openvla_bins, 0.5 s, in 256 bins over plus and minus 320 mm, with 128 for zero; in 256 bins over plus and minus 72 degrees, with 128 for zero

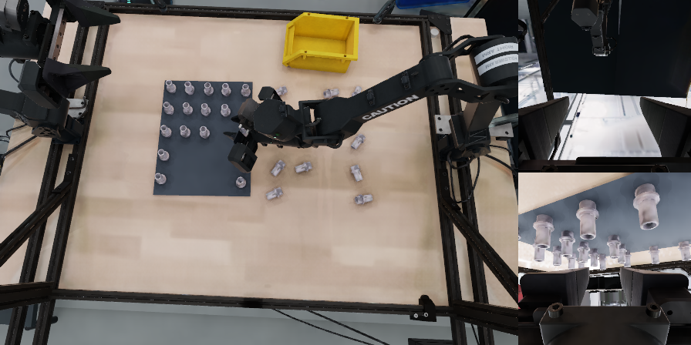R -60 -102 749, -77 -15 62, -40 87 -30, 34. L -216 -182 472, 100 5 4, 4 -96 27, 80. Camera 768, 1 -28 -96

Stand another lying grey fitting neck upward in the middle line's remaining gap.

167 133 136 118 128 133 111 128 128 128 128 128 128 255
